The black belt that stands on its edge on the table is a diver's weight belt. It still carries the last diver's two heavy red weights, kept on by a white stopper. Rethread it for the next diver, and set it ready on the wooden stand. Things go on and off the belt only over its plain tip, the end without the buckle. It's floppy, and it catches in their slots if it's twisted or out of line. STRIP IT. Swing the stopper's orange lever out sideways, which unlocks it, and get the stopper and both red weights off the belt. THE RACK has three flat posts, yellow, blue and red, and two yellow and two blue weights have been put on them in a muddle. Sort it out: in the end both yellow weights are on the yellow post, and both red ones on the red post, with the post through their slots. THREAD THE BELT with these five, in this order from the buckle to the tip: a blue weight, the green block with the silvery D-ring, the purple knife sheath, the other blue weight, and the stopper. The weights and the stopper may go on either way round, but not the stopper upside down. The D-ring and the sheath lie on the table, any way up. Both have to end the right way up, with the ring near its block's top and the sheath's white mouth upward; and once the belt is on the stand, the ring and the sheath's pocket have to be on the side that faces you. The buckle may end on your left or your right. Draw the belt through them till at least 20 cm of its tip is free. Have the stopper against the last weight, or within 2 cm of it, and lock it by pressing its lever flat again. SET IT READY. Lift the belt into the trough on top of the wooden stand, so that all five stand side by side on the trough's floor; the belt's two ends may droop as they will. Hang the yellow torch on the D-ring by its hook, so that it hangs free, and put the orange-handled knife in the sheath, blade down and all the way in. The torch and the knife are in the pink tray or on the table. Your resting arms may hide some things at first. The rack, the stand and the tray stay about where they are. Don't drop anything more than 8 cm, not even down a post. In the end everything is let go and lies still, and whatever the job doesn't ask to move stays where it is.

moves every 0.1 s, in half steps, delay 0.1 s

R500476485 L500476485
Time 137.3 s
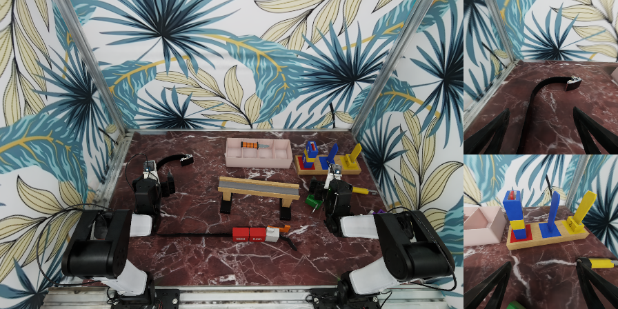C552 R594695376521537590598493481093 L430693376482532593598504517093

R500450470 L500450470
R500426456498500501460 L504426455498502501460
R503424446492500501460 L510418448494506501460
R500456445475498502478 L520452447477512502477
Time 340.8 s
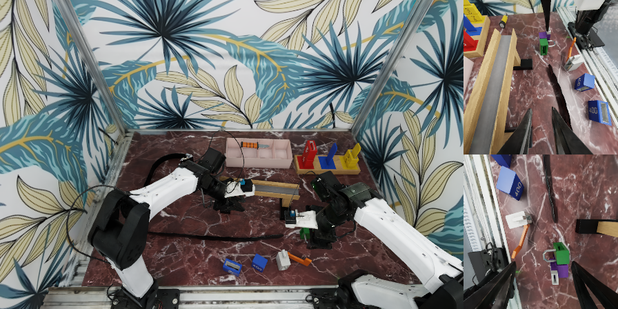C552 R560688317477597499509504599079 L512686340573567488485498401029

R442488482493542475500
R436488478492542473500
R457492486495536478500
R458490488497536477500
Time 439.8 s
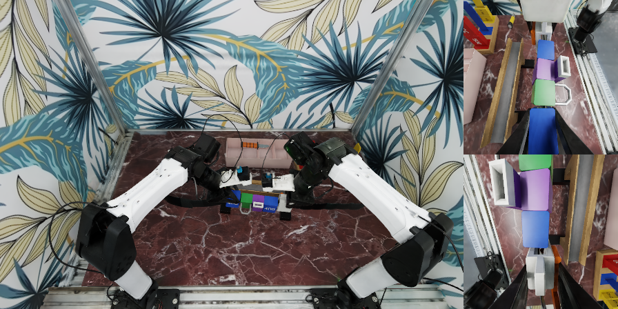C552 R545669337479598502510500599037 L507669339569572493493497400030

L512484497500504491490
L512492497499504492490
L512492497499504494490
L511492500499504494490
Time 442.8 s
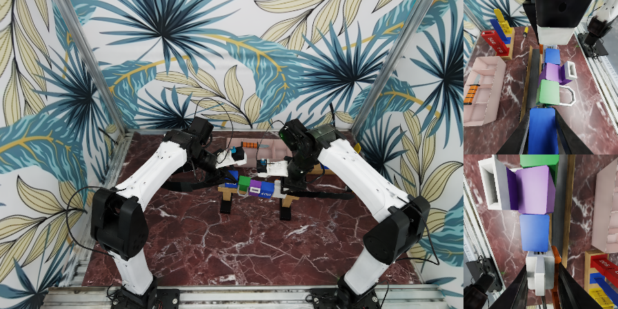C552 R542668350480598504513498599037 L505665356574567497494503400030

R488492532 L482524504490510507490
R491496524 L485526496487510506490
R491496524 L486528498485508506490
R489498525 L486530498485506506490
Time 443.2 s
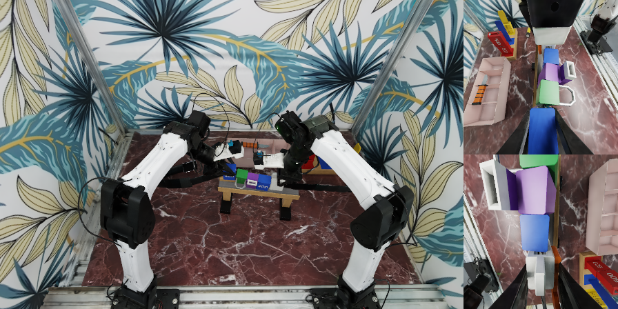C552 R540668357481598503513499599037 L504666363575567496491505401030

R491500515 L486534489486504508490
R493502510501498497490 L487536481484504509490
R496502506 L488538479484504509490
R494506507 L489542481484504509490
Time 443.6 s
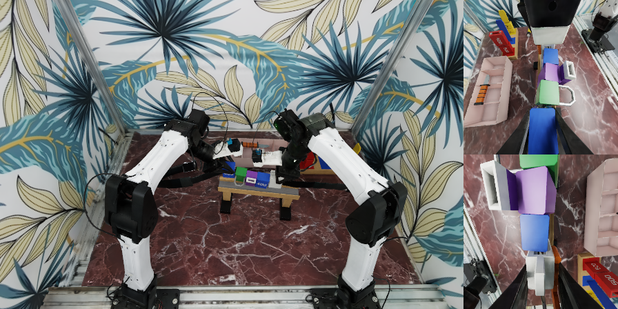C552 R540669359481598503513499599037 L503667365575566496490505401030

R495508509 L488544483484504509490
R494508507 L487540481484502509490
R493508505 L487536480486502508490
R495508504 L488532479487500510490
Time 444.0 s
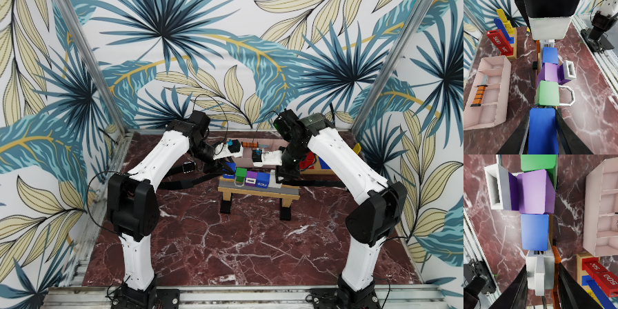C552 R540669360481598504513499599037 L503669365575566494488505401030

R495506504 L488532477486500508490
R496506502 L488532477484500509490
R496506502 L488532477484502509490
R496504502 L488530477484502509490
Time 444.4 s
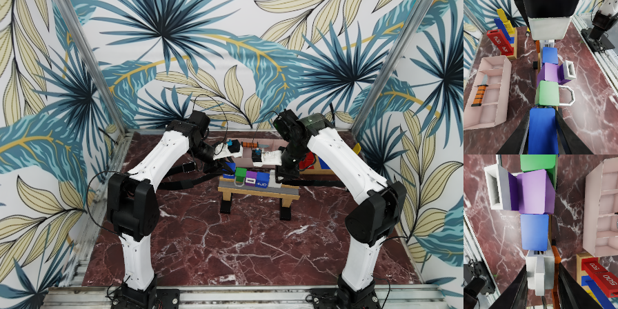C552 R540670360481598504513499599037 L503669365575566494488505401030

R496502502 L488526479486500508490
L489522481488500507490
R498494501 L492514486492500506490
R500492500 L494508492496500506490
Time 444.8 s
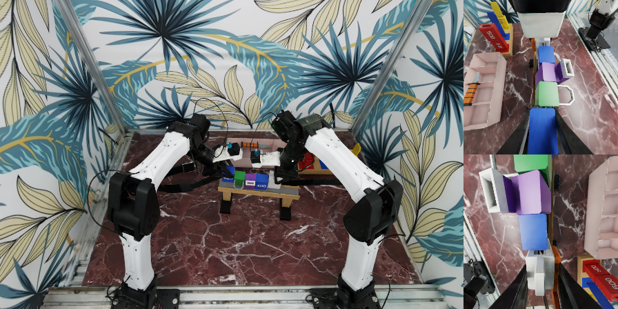C552 R539671360482598502512500599037 L503672363574567491487500401030

R502492499 L495504498
R503492501 L496504500
R503492501 L496504502
R503492501 L496504502
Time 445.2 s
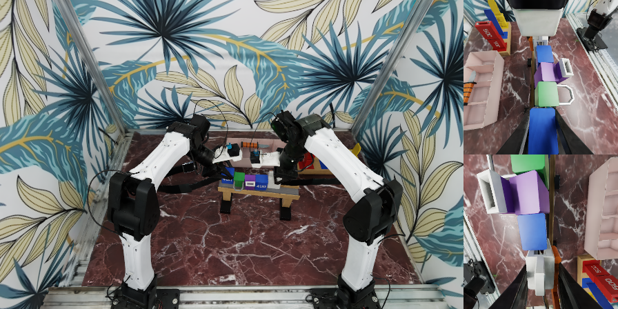C552 R539671360482598502512500599037 L502672362573567489487498401030

R503492501 L497502503
R503492501 L499502503
R503492501 L499502503
R503492501 L497502503
R503492501 L499502503
R503492501 L497502503
R502494499 L497502503
R502494499
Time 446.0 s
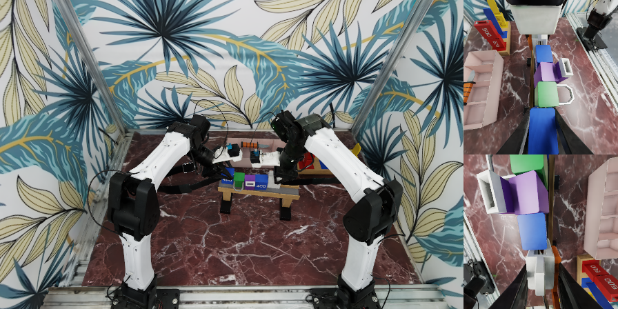C552 R539671360482598503512499599037 L502672362573568489487498401030

R502496499
R503496497
R503496497
R503496497
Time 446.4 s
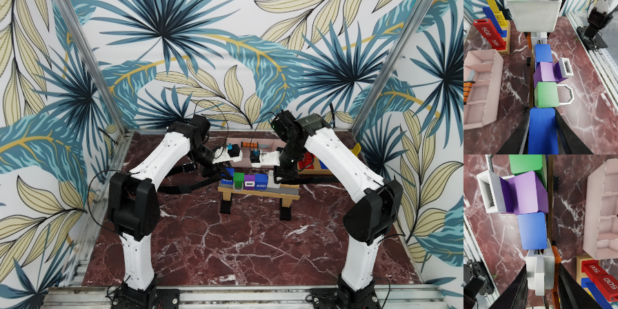C552 R539671360482598503512499599037 L502672362572568489487498401030

R503496497
R503498497
hold
hold
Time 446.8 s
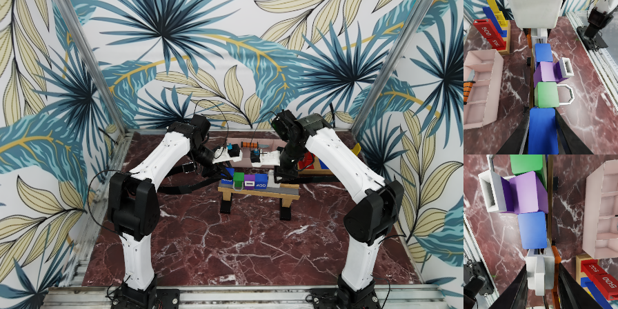C552 R539670360481598504512498599037 L502672362572568489487498401030

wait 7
R501510502 L501510506
R501518506 L500518511500498500490
R499528507 L500528511
R499538507 L501538508
R501546502 L505546502
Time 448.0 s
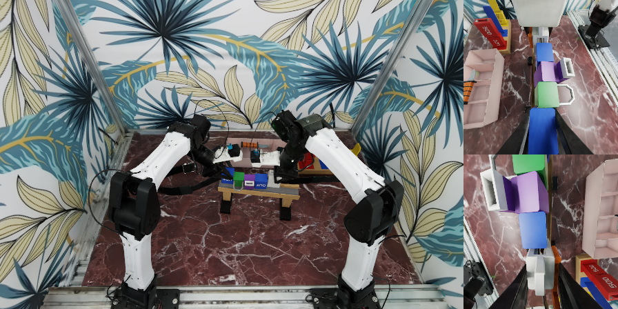C552 R539672361482598504512498599037 L502674363572569491487499401030

R504548500 L507548497
R516538497 L520538496
R528528499 L533526494
R538522496 L541518493
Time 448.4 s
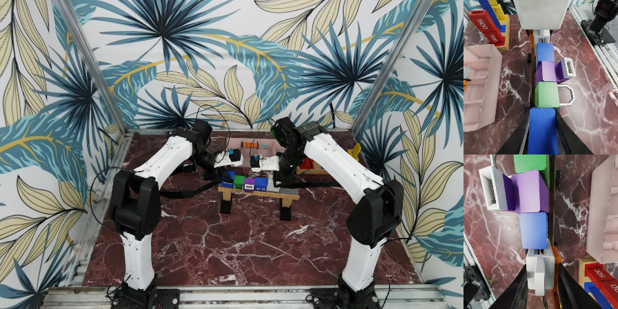C552 R540677360482598504512498599037 L503679363571569490487499401030

R540520497 L543516494
R530520498 L533516494
R525522498495496498490 L528518494495496498490
R522524495495496498490 L526520495495498498490
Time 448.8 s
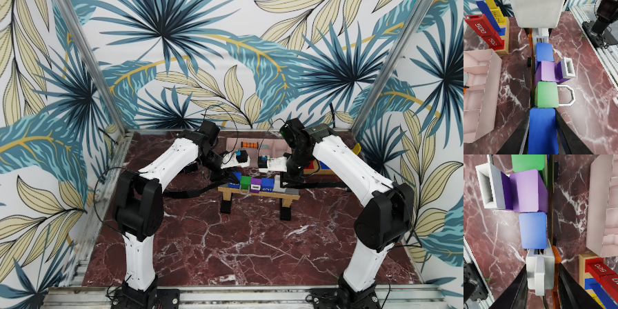C552 R545677360481598506513497599037 L508679363572569491487500401030

R524526494495496498490 L526520495495498498490
R523526492494498496490 L526520495
R521528493494498496490 L524522494
R519532494492498497490 L522524495
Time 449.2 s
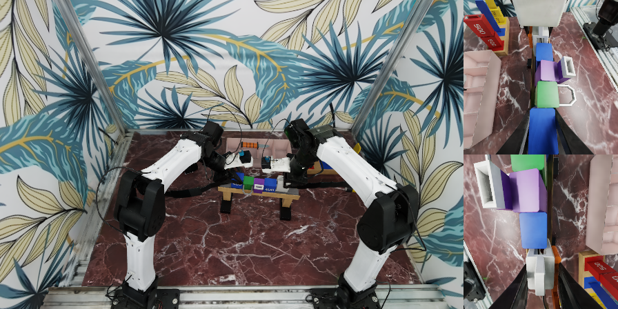C552 R548678360480598507512496599037 L511680362572569491488500401030

R520536491492498497490 L522526495
R516534493491498495490 L520526496
R514534492491498495490 L517524495
R510532493490498493490 L513522494
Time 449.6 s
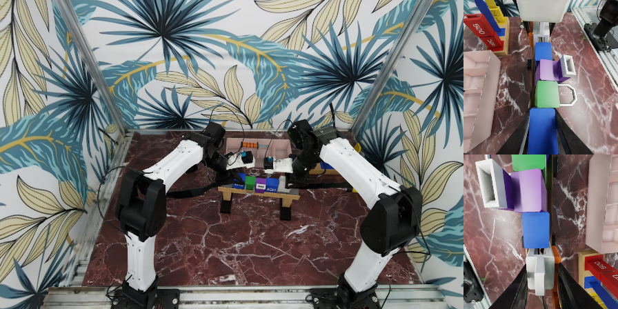C552 R549678360479598507512495599037 L513680362572569491489499401030

R510532493490498493490 L513520494
R510532493490498493490 L513520494
R510532493490498493490 L513520494
R510532493490500493490 L511518495
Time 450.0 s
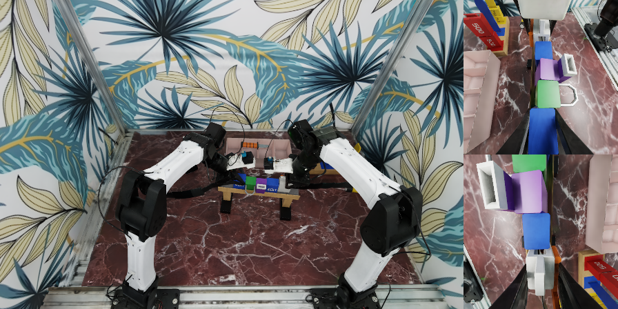C552 R550678360479598507511495599037 L513681362572569491489499401030

R509528496491500495490 L507512497
R507524497493500494490 L507512495
R505520498493500494490 L505512496
R505520498493500494490 L505512496
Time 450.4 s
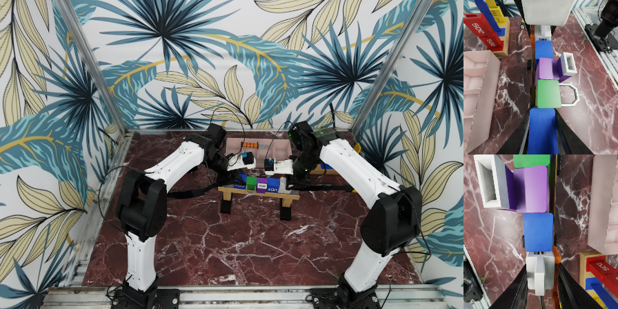C552 R550680360480598506511496599037 L513681362572568491489499401030

R505514498494500496490 L505512496
R505508496 L505512496
R505506496 L505512496
R503506497 L505512496
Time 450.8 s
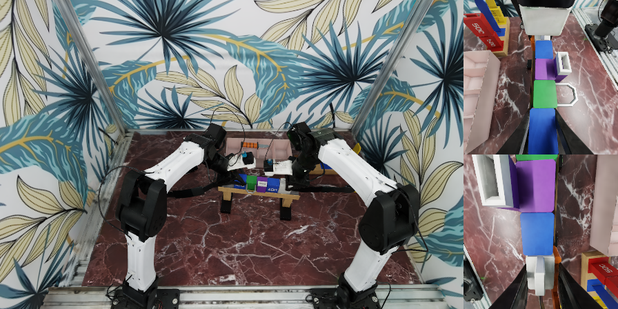C552 R550681360480598505511497599037 L513681362572568491489499401030

R503506497 L505512496
R504504498 L505512496
R502504499 L505512496
R502504499 L505512496
R502504499 L505512496
R502504499 L505512496
R502504499 L505512496
R502504499 L505512496
R502504499 L505512496
R502504499 L505512496
R500504500 L505512496
R500502500500500500527 L502506499500502500526
R500498500500500500527 L501500502500500500526
R500498500500500500524 L501500502500500500522
R496488500 L494504496495500502500
R493478499504498505500 L493506494493500503500
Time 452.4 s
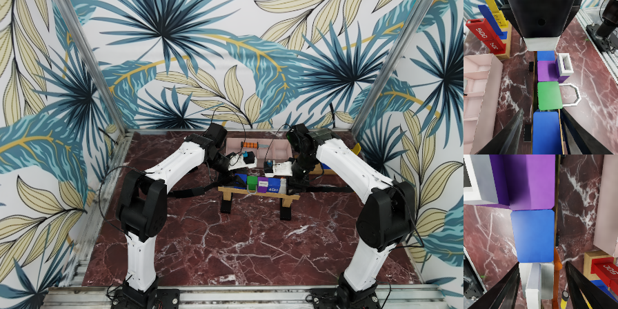C552 R551684360483599502511500599062 L515681363573568493489502401054

R490478498505498507500 L491506495493500503500
R495450498505500507500 L481480495493500503500
R496424500507500506500 L470454496493500503500
R498396501508500508500 L460424498495500502500
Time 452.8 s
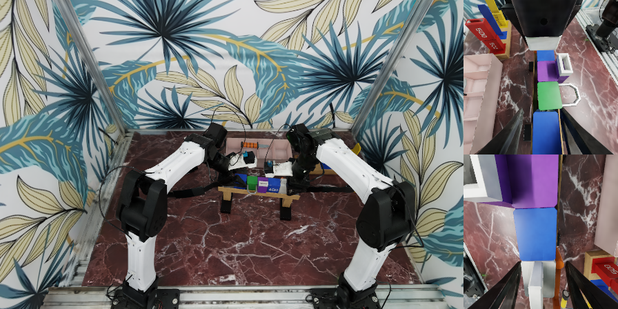C552 R551681360483599502511499599062 L515679363574567492488501401054

R502386499507500506500 L451408498495500504500
R506396508515500509500 L452420501488488503500
R507408521520502511500 L459436505479478503500
R516444526514516511491 L469470509469466498500
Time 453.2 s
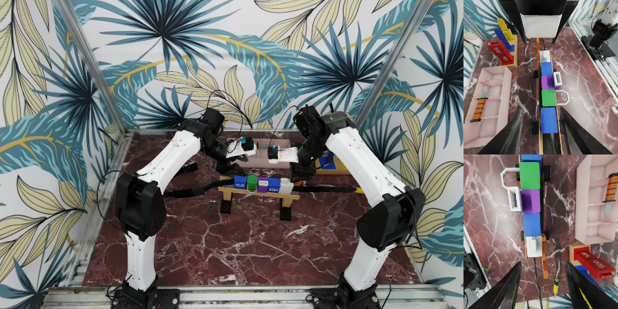C552 R552664363480597511512491599062 L513664365577564494490503401054

R521460532510530513491 L477482517466458493500
R524480529501542513495 L481488526467452490500
R524488529497550512500 L481484532468448488500
R522492530495554513500 L485470540474446485500
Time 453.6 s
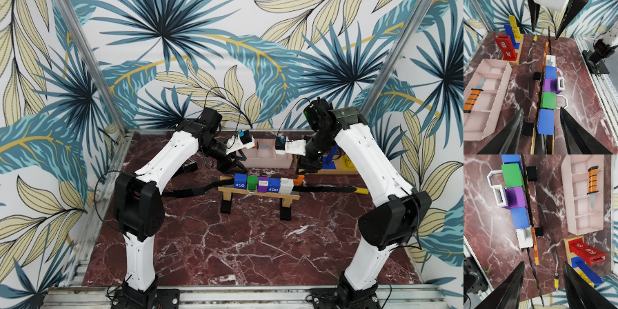C552 R557661367480597516527490596054 L514665367580560497507486401054

R524498531493556514500 L485464546478444484500
R525504528490556513500 L484462548479442483500
R526504530492558512500 L485466550479442483500
R525502528492558512500 L485468555478440484500
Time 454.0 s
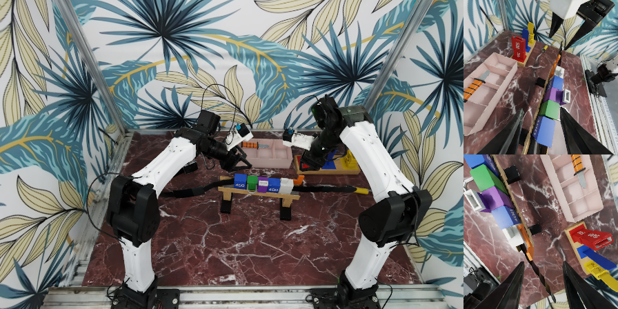C552 R563663370481597516552496585054 L516663371585552508527471408054

R525500528492558512500 L484470557478438486500
R528500529494558511500 L483470560481438487500
R530502528494558511500 L481470561481436487500
R531504526494558511500 L485468559481436487500
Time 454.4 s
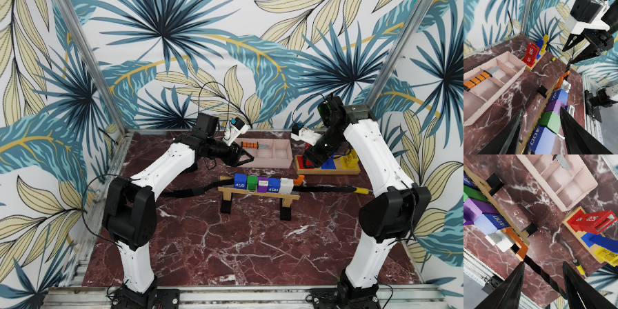C552 R568664373483597516571501571054 L517662377586548519542457420054

R532504528494558511500 L484468557481436487500
R532504528494560511500 L480468559481436487500
R533502529496560511500 L476468561483434486500
R532502528496560511500 L475472561483434486500
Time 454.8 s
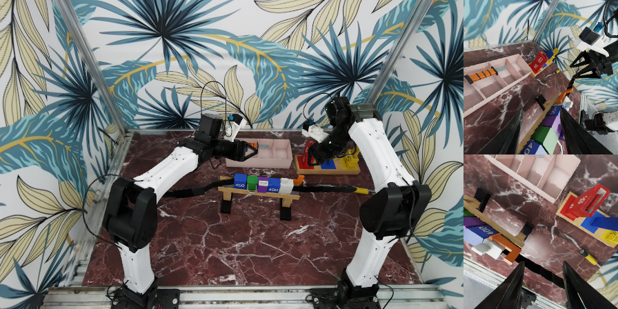C552 R574666375484597515587507549054 L520661382583545533555444438054

R534502527496558511500 L475478561481434487500
R536502528496558511500 L474492560480432485500
R536504528496558511500 L471506563480432485500
R536504523496560511500 L472526565478432486500
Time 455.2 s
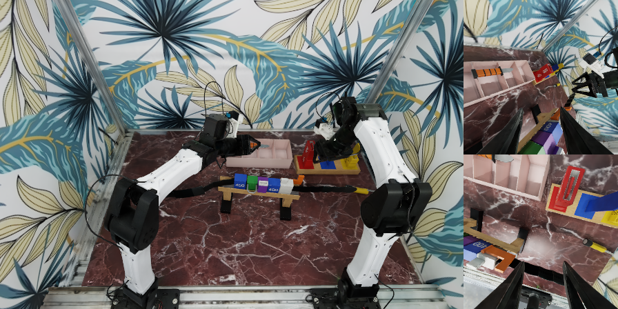C552 R582668377485598515597512519054 L522659387577542548562431462054

R536504521496558511500 L469538568477432488500
R536504521498558510500 L469552568475432489500
R536504523497558508500 L468562567474432490500
R536504523497560508500 L468558567475430489500
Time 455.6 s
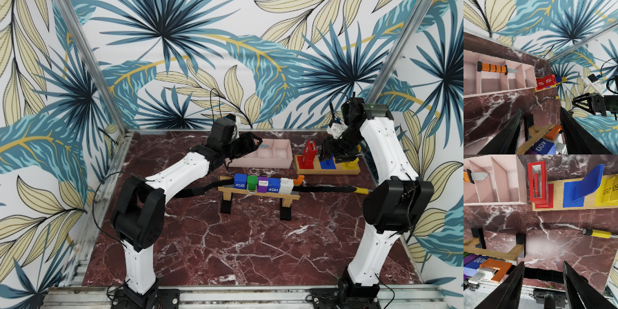C552 R587669378486598515599514495054 L524663392569543558562423483054

R539506524497560508500 L466554567477430488500
R542506521497560508500 L464546568479430487500
R544506520497560508500 L465534570481430487500
R543504518499560507500 L463526571483430486500
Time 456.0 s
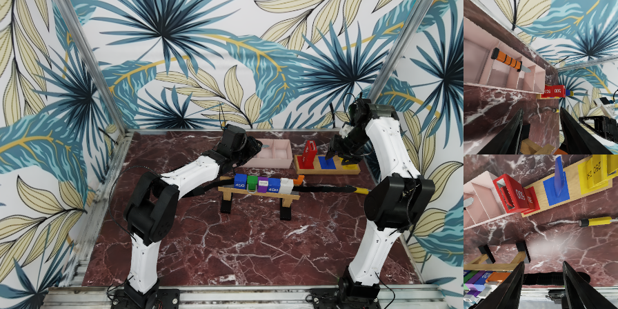C552 R595672380488598514592517464054 L525675398556550567557419513054

R543504518499560507500 L464528568481430487500
R543506518499558507500 L462538563477430488500
R543508518498558505500 L458548558476432491500
R541508519498556505500 L455552551475434493500
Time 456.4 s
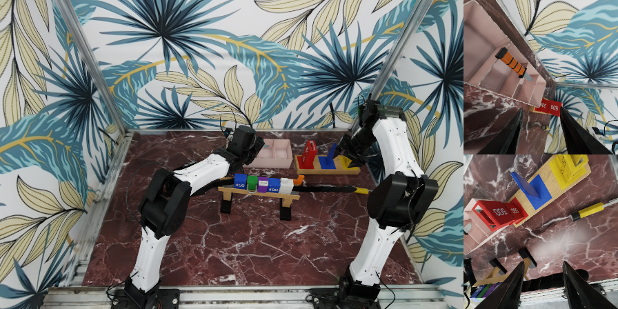C552 R601673380488598513580517442054 L528678404546551573543416531054

R537504519500550504500 L451550543477440497500
R531500517502544504500 L450542540479446498500
R522498516503532501500 L448530530486456504500
R518498516503526501500 L448526525488462507482
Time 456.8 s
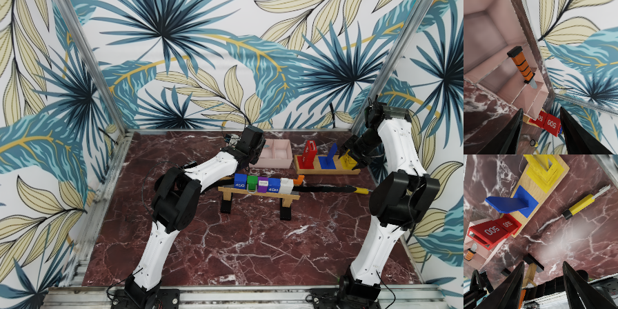C552 R607675380489599513563517424054 L528685410534556575527417549054

R518498516503524501500 L451526524491464508482
R519500513503524501500 L454526525491466508491
R521500513503524501500 L454528525491466508500
R521500513503524501500 L453530523489466509500
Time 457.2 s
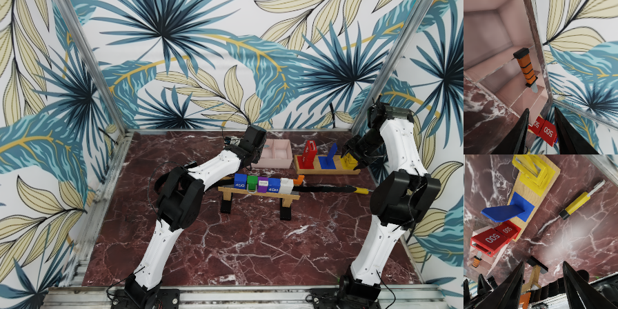C552 R608675380489599513557517419054 L528686411530558575521419554037

R519502513503522501500 L453528523489466509500
R515500513504516498500 L452522519492472512500
R509500516504512498500 L449520514496476515500
R506498515504508498500 L448516512496480517500
